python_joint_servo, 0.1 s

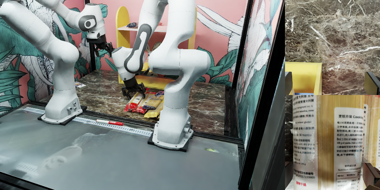R joints 13 18 38 -149 -55 142 53, 247 -22 22, 18 -29 -94, 3 -95 30, 85. L joints -23 -43 17 -169 21 141 111, 353 251 241, 26 -1 -96, 0 100 -1, 85. Camera -897 -459 598, 86 30 -41, 33 -94 0
right.servo_j([0.232, 0.320, 0.667, -2.595, -0.963, 2.482, 0.923])
right.gripper.move(0.085)
left.servo_j([-0.407, -0.746, 0.299, -2.947, 0.371, 2.465, 1.934])
left.gripper.move(0.085)

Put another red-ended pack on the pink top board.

right.servo_j([0.233, 0.322, 0.665, -2.593, -0.970, 2.482, 0.920])
right.gripper.move(0.079)
